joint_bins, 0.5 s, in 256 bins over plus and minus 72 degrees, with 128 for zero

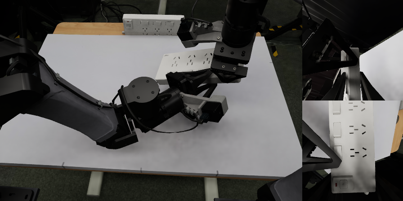R joints 20 90 85 -76 10 -54, 295 -229 179, 18 -10 -98, 94 -28 21, 88. L joints -65 124 59 68 -12 61, 267 -189 150, 59 -81 5, -36 -31 -88, 33. Camera -76 -89 552, 57 6 -82, 6 -100 -4

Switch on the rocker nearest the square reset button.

128 128 128 128 128 128 131 128 128 128 128 128 128 155
